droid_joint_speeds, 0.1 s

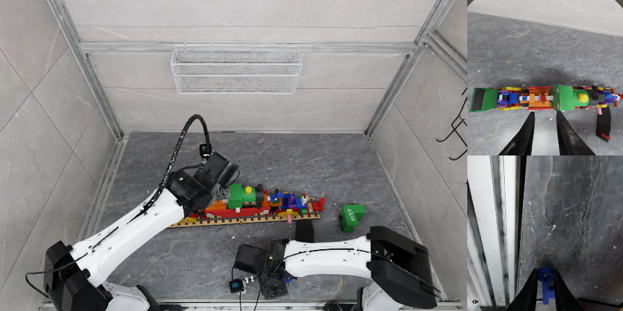R joints 73 97 53 -46 2 -30, 89 -47 28, 4 -1 -100, 98 21 3, 22. L joints -43 80 74 -51 -25 -42, 306 116 244, 65 -5 -76, 6 -99 12, 30. Camera -120 65 888, 64 -1 -77, 0 -100 1

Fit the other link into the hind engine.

[0.02, 0.01, 0.11, -0.08, 0.12, 0.01, 0.88, 0.09, 0.03, 0.11, -0.13, 0.19, -0.02, 0.67]
